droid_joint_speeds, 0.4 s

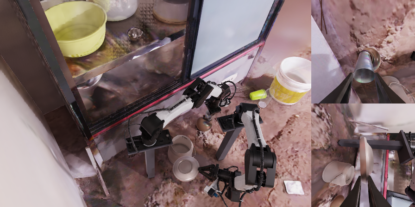R joints 158 168 67 -29 71 41, -135 -2 280, 55 80 -24, 14 20 97, 15. L joints -63 185 141 -39 -3 25, 248 -237 181, 11 -7 -99, -99 -4 -10, 48. Camera -484 321 1423, 57 -15 -81, -25 -97 0

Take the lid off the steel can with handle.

[0.00, 0.00, 0.00, 0.00, 0.00, 0.00, 0.89, 0.00, -0.10, -0.17, 0.07, 0.00, -0.03, 0.96]
